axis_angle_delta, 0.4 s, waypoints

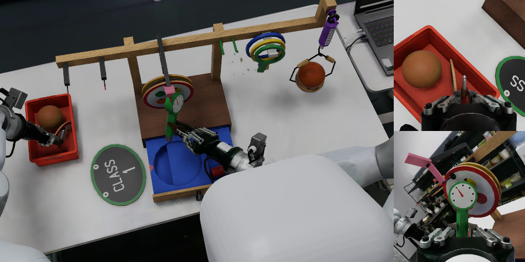R 524 -12 208, 78 61 -11, 42 -65 -63, 22. L 635 300 52, 10 -41 -91, -73 -65 21, 13. Camera -31 79 1314, 42 -12 -90, -27 -96 0

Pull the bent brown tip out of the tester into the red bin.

right position: 0.0 0.0 0.0; gripper: 0.0
left position: 0.1 -0.1 -1.5; rotation: -0.40 -0.45 -0.80 0.2; gripper: 0.0
